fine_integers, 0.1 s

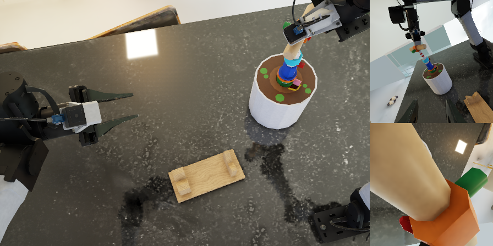R 364 -314 310, 35 10 -93, 91 21 37, 2. L 272 87 350, -1 -99 -10, -90 5 -44, 35. Camera 5 8 844, 39 -2 -92, -24 -97 -8
36399,-31363,31021,17909,22628,4433,187,27229,8702,34972,10066,-16301,14676,3533

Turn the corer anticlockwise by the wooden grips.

39340,-29133,32444,17626,21865,5131,180,27218,8709,34946,10080,-16304,14655,3550
